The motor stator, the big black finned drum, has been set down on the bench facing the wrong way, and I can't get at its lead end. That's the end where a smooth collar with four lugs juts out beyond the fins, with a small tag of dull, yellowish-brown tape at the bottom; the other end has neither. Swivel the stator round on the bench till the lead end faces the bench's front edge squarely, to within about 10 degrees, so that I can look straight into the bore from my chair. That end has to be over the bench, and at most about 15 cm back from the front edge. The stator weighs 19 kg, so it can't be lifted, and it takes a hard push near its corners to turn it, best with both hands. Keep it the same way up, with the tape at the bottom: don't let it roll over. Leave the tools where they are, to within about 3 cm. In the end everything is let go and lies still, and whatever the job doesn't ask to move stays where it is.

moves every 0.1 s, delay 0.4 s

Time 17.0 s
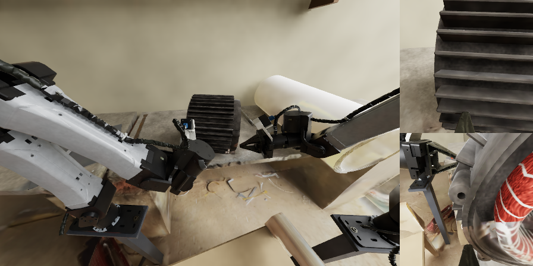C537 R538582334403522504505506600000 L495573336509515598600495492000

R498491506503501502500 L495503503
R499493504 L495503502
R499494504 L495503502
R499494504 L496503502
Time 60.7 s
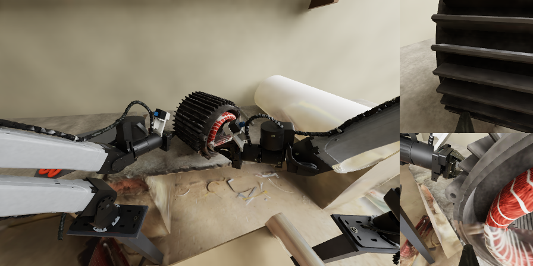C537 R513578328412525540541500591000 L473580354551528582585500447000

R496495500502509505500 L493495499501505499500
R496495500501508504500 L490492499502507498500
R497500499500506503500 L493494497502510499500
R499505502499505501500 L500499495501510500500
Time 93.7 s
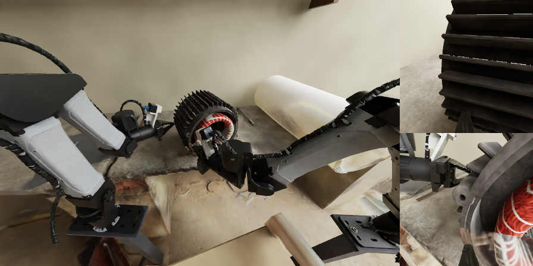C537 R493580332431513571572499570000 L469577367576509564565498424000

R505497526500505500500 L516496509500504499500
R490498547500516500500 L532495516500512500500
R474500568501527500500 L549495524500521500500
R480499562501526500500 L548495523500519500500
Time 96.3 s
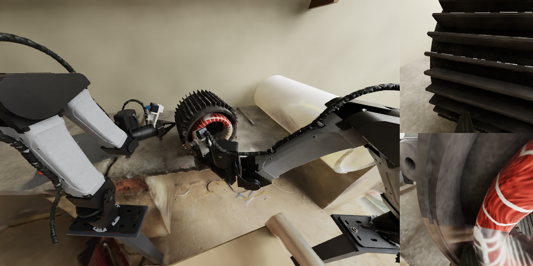C537 R493587340439518577578496563000 L471577368579509561561498421000

R490484489 L500508496497504500500
R492492491 L500509497497502500500
R495501492501500497500 L499509498497501500500
R496506493501500495500 L498508498497501500500
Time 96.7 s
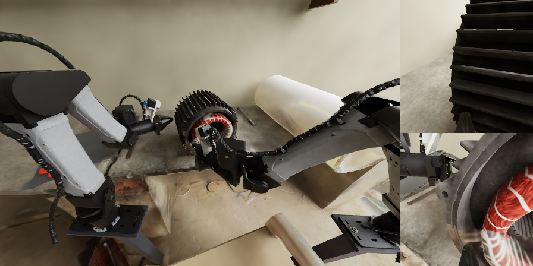C537 R493579335436513576576501565000 L468574373580506560560500420000

R496506493501500495500 L498506499
R497505494501500496500 L499504499
R499505497501501497500 L500503499
R501505501501502497500 L500503499
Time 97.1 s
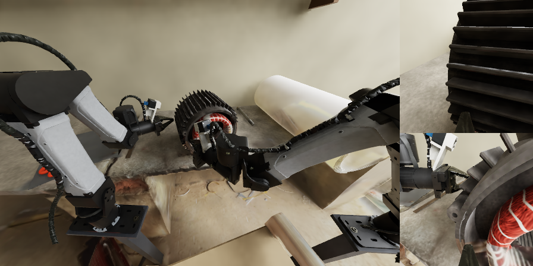C537 R491575334435511575576504565000 L468575373581507559559499419000

R502505503501502498500 L500502499
R501504502 L500502499
R501505501
R500505501
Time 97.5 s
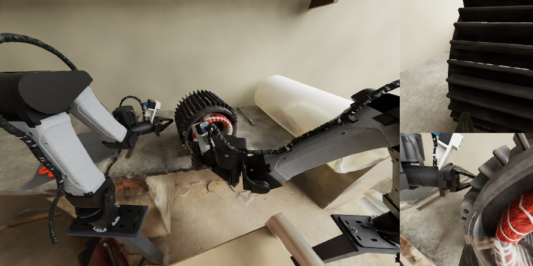C537 R490575332434512574575502566000 L468575373581507558558498419000

R500505500
R500505500
R499504500
R499504500
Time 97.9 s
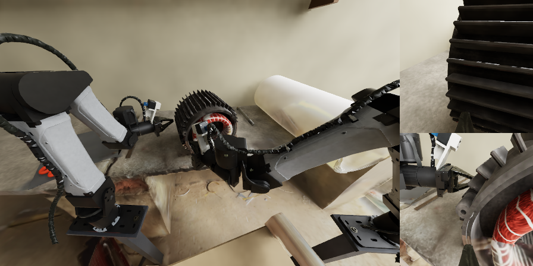C537 R490575332435512575576501565000 L468576372581508558558498419000

R499504500
R500503500
hold
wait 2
R498503501500502500500 L500500501
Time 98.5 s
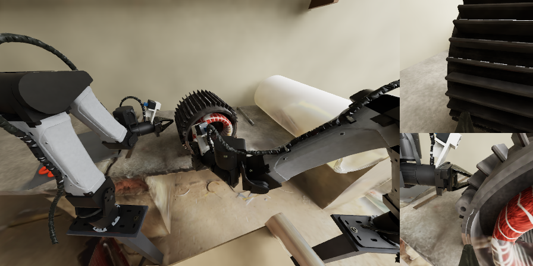C537 R490576332436512575576500565000 L468576372581508558558498419000

R497508502500504499500 L500501502500499501500
R495507507500503499500 L503501503
R495505511 L506501504
R497501511 L507500504
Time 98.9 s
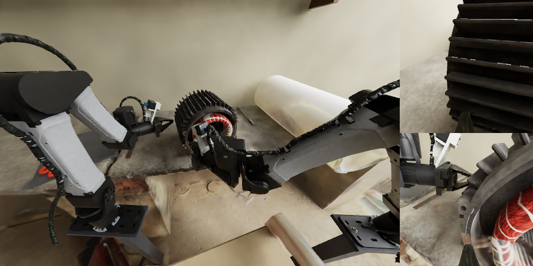C537 R490576332436512576576500565000 L468576372581508558558498419000

R497499510 L508499505
R501502513500501498500 L508498505
R502504514500502497500 L508497505501501500500
R505507517499502497500 L511496504
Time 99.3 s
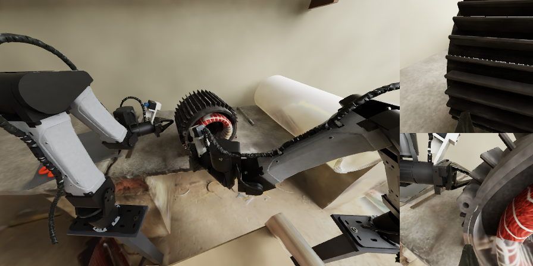C537 R489578333437512577577500563000 L468576372581509558558498419000

R506509521499503496500 L515496504501503500500
R508510526499504496500 L518495504501504500500
R510511531499505496500 L522495503501505500500
R498513556499516496500 L545496505501515500500
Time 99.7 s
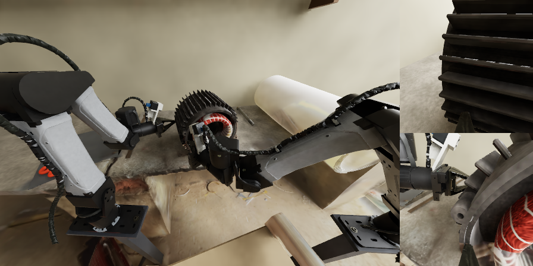C537 R488577335438511578578501562000 L470577372581509558558498419000

R485514582500527496500 L567496507500524500500
R487514581499524496500 L566496507500523500500
R500500500500500500500 L500500500500500500500
R500500500500500500500 L500500500500500500500
R512498508 L518493499502506500500
R505482510500498504500 L521484506506507500500
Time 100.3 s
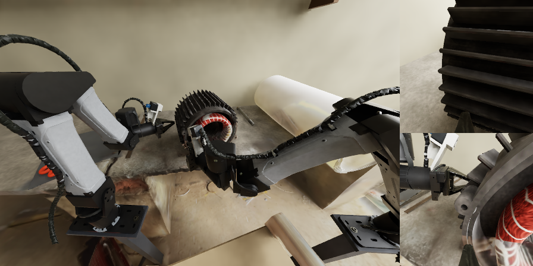C537 R487580335442512581581499558000 L469579372581511558558496419000

R503478506501499505500 L507492505503502500500
R501480501500498504500 L504494504
R502481500500498503500 L503492506503501500500
R502481500500498503500 L502493505503501500500
